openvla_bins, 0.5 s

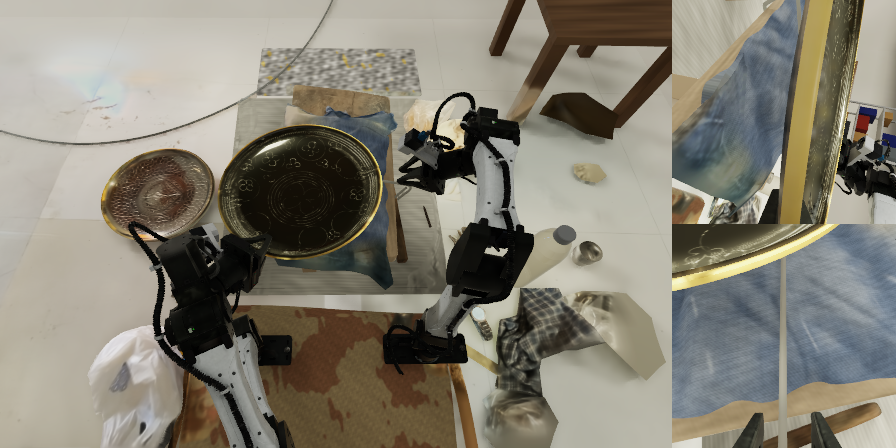R 153 -111 841, -78 11 62, 22 -87 44, 28. L -137 33 719, 47 -49 73, 19 -76 -62, 6. Camera 1016, 1 -46 -89

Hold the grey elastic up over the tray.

113 134 146 125 128 128 77 129 129 128 129 129 129 0
